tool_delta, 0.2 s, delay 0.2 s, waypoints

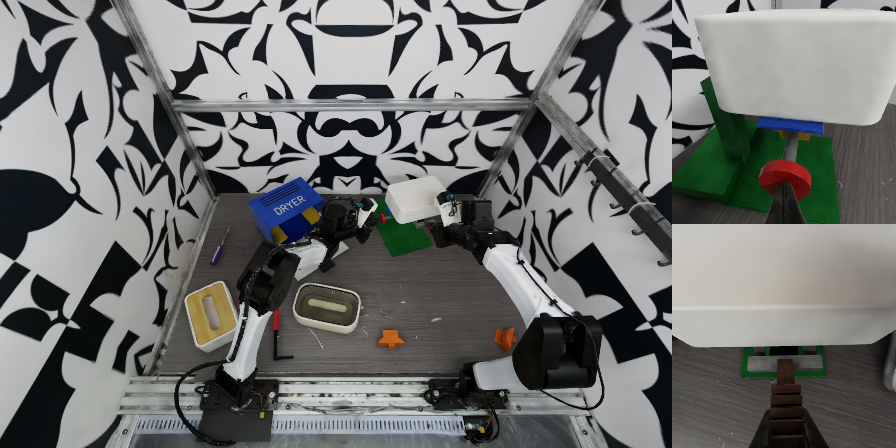R 307 689 527, -22 69 69, 95 -1 31, 20. L 142 739 600, 87 17 47, 47 1 -88, 0. Camera 894, 0 78 62, 100 0 0

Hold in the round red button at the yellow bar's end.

R502501501500500500480 L500500500500500500500
